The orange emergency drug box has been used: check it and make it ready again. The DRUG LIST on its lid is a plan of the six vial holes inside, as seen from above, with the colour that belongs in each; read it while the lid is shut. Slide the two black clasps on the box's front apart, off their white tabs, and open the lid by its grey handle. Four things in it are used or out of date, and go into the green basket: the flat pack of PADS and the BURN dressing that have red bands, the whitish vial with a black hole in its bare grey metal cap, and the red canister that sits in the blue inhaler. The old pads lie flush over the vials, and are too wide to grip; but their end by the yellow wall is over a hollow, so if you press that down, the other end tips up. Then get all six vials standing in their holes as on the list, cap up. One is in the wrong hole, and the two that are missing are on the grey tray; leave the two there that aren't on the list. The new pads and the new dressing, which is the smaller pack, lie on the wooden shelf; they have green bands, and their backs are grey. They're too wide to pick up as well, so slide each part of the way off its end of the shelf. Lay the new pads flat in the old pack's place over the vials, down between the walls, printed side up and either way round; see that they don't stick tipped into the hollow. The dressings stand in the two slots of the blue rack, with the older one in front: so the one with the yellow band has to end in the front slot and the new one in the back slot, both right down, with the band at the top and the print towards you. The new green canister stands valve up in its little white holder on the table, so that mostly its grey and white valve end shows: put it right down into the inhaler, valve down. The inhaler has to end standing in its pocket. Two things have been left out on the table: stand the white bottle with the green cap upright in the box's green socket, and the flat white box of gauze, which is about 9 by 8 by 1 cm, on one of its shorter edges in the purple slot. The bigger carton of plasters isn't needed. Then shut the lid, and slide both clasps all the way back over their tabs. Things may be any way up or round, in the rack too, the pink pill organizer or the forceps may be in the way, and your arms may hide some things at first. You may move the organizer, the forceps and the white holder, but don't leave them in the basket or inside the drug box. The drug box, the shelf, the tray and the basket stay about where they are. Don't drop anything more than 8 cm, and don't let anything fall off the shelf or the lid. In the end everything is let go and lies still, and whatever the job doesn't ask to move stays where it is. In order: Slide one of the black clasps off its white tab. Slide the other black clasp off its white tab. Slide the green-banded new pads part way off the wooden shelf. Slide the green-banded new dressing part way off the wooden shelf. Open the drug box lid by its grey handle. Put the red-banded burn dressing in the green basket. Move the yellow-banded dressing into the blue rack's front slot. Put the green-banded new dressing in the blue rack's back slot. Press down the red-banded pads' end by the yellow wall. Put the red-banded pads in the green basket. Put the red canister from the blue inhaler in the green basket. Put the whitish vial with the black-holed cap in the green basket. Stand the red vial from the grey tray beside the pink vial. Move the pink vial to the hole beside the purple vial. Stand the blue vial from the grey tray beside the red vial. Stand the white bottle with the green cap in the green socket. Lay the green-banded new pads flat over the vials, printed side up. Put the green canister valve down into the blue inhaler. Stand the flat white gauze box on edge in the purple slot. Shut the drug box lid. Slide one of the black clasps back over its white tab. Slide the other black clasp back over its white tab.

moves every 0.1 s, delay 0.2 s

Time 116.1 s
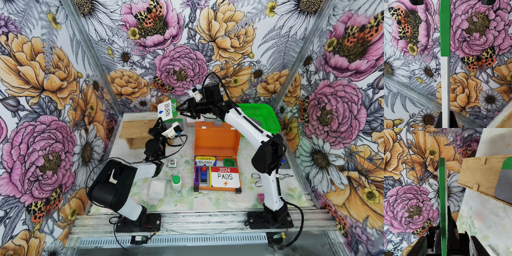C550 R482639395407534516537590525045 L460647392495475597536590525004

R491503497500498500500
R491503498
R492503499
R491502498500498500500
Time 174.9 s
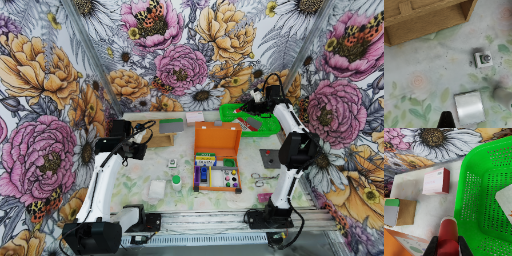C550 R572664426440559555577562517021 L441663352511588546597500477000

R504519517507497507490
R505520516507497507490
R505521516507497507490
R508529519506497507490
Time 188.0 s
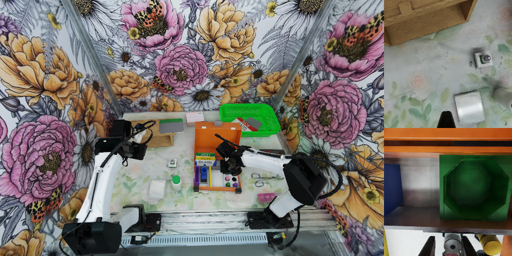C550 R548712351498598520600503497028 L441663352511588546597500477000

R502506500
R502506500
R502506500
R502505500
R502503500
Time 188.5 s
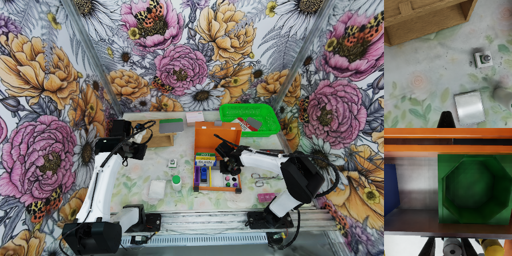C550 R548713351499598519600502497028 L441663352511588546597500477000

hold
hold
hold
R501500500500500500472
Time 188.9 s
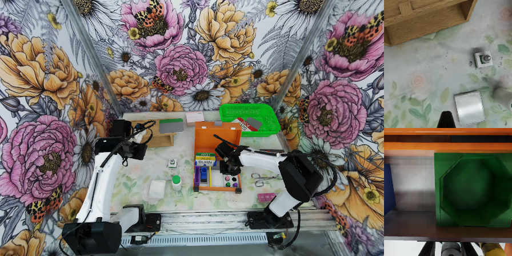C550 R549713351500598518600501497028 L441663352511588546597500477000

R501500500500500500472
R500500500500500500483
R499501500500500500483
R499501500500500500483
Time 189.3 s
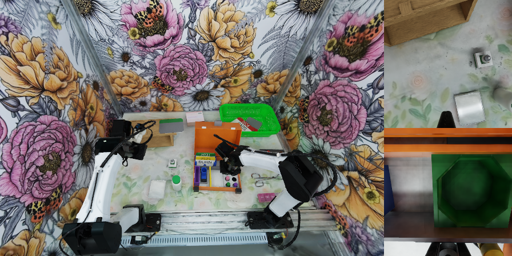C550 R549713351500598518600501496018 L441663352511588546597500477000

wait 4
R502488497499500499490
R504475494497500498490
R506462493497500497490
R507453490497499497490
R515445491498499499490
R524442491497498499490
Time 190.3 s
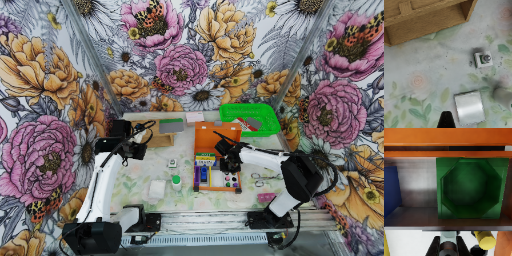C550 R548706352501598517600500496018 L441663352511588546597500477000

R534441496497498500490
R540441500497497501490
R541442506498495501490
R540444510499494502490
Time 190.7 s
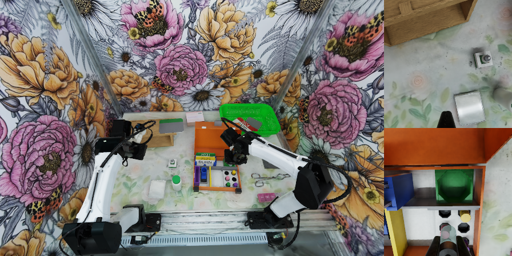C550 R555687356499598519600503493018 L441663352511588546597500477000

R538449518500492502490
R536454524500491502490
R530469526499491501490
R524482524498490501490
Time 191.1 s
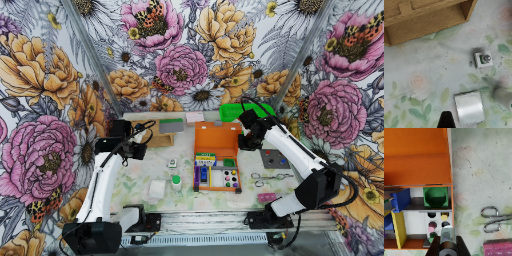C550 R568668366496597524600506492017 L441663352511588546597500477000

R519488522498491501490
R512491514499492501490
R512492519501492501490
R513496523502493501490
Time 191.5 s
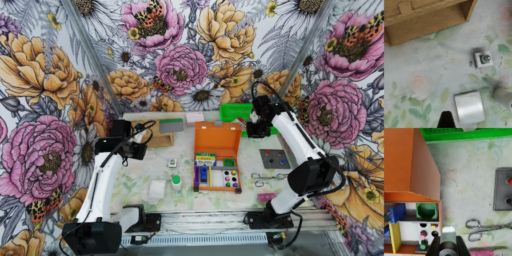C550 R576663377495597525600506496017 L441663352511588546597500477000

R517496532503494501490
R513498526502495501490
R512501527503494501490
R511504529504493502490
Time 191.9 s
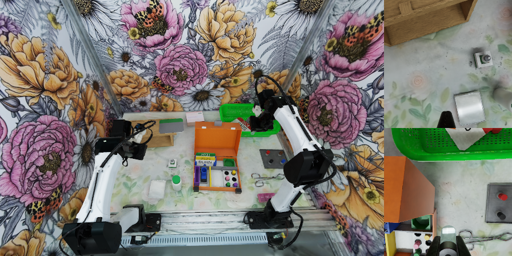C550 R582663387495596526600506498017 L441663352511588546597500477000

R514506536505494502490
R511505530504495501490
R509507531505494501490
R509509532505494501490
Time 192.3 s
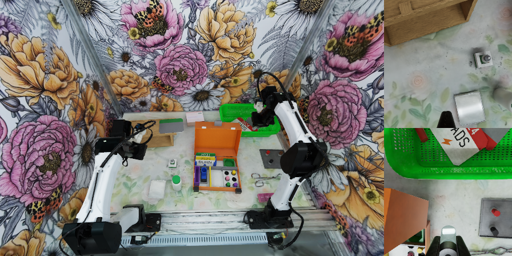C550 R586666396494596528600506500017 L441663352511588546597500477000

R512512537506494501490
R510510529505495501490
R509513528504495501490
R508514530504495501490
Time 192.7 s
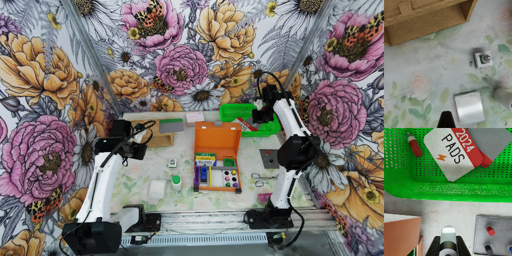C550 R590671406493595530600506503017 L441663352511588546597500477000

R510517536505495501490
R507515526504496501490
R507518524503496501490
R507517527504495500490
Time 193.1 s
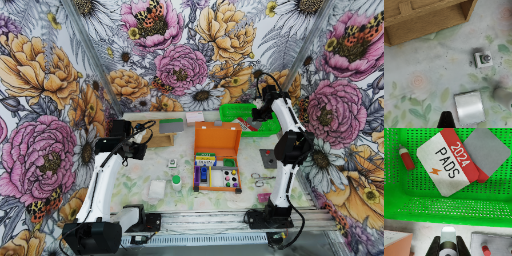C550 R594678415493595532600505505017 L441663352511588546597500477000

R509522533505495500490
R507518525504496501490
R506520523503496501490
R506520525504495501490
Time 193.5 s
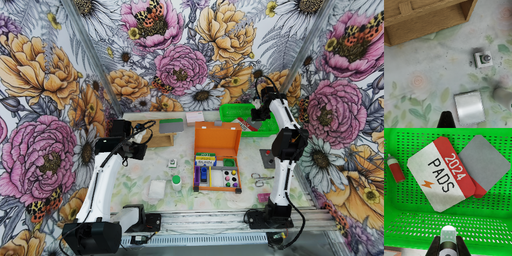C550 R596686422493594533600504507017 L441663352511588546597500477000

R506522530506495500490
R504530525504496501490
R502531518503497501490
R499526515503497501490
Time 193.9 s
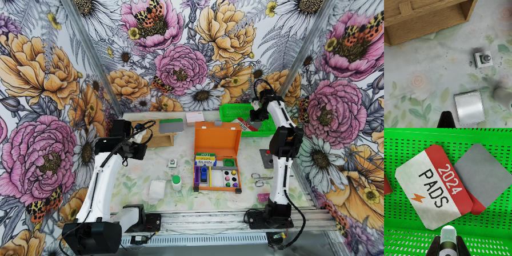C550 R598694429493594534600504509017 L441663352511588546597500477000

R498517510503497501490
R498517507502498502490
R497519504
R497520503500498502490
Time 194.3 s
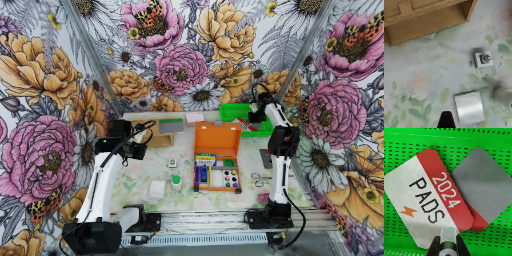C550 R599700433493593537599503510017 L441663352511588546597500477000

R497520503499498502490
R496518502499498502490
R496517501499498502490
R496514501
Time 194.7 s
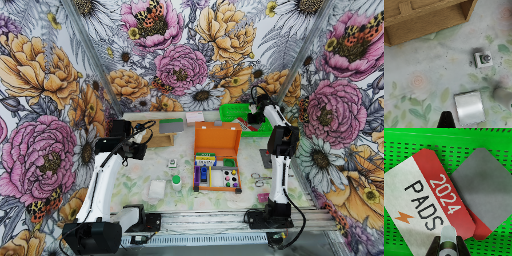C550 R599704434493593536599503510017 L441663352511588546597500477000

R496514501
R495514500499498502490
R495513499498498502490
R495511498498498502490
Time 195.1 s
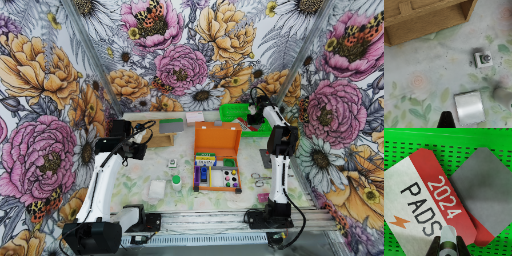C550 R599706435493593537599503510017 L441663352511588546597500477000

R496508498499498502490
R496505498
R496505498
R495504498
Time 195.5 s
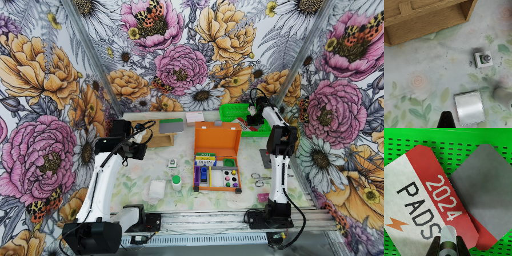C550 R599708435493593536599503510017 L441663352511588546597500477000

R496502498
R498500500
hold
hold
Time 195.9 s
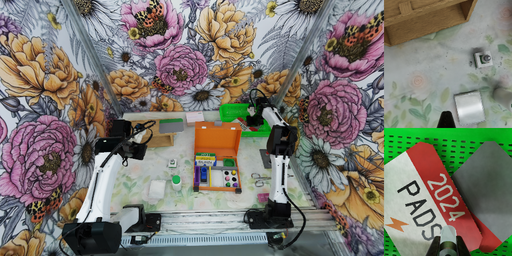C550 R598709434492593535599505510017 L441663352511588546597500477000

hold
hold
hold
R500499499500500500523
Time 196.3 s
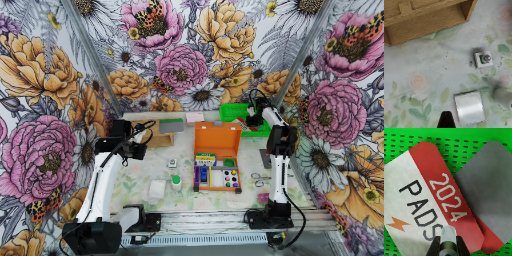C550 R598709434491593536599505511017 L441663352511588546597500477000

R500499498499500500523
R500488493498500500520
R500477489
R501465486498500500500
R502452488
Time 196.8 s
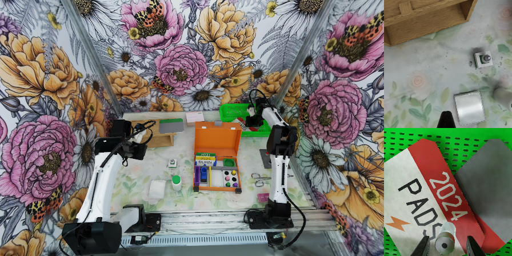C550 R598710433491594533599506511039 L441663352511588546597500477000

R503439493503500499500
R505433498506501499500
R509436490509505498500
R513443481510510498500
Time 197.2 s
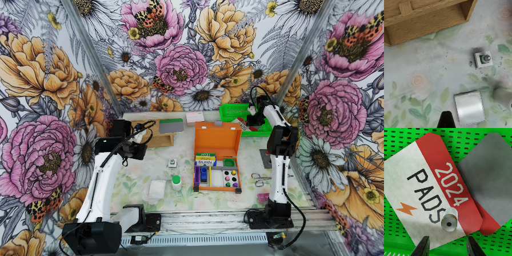C550 R597700431491594533599506512039 L441663352511588546597500477000

R516454467510514498500
R520460468512518497500
R521468470513519497500
R520477472512519497500
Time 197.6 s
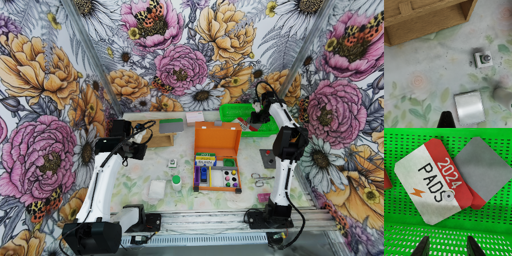C550 R599689420493592538600505505039 L441663352511588546597500477000

R520483471511518497500
R520485469510518497500
R517484481510515497500
R517486481510515497500
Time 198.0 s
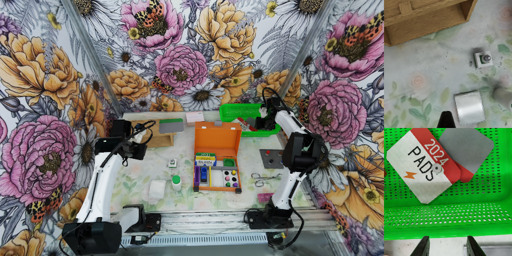C550 R603688407500590543599504491039 L441663352511588546597500477000

R516491478510515497500
R517498466508517497500
R516493477508514497500
R517493481509514496500
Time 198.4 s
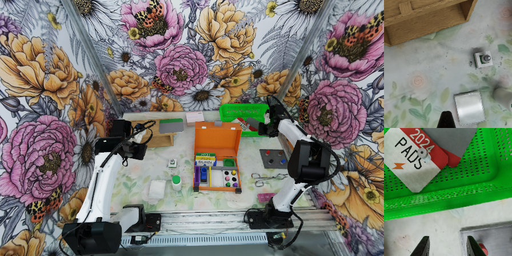C550 R605690397506589546598504480039 L441663352511588546597500477000

R517498480510515496500
R517506469508516497500
R516500479507513497500
R516498486509513497500
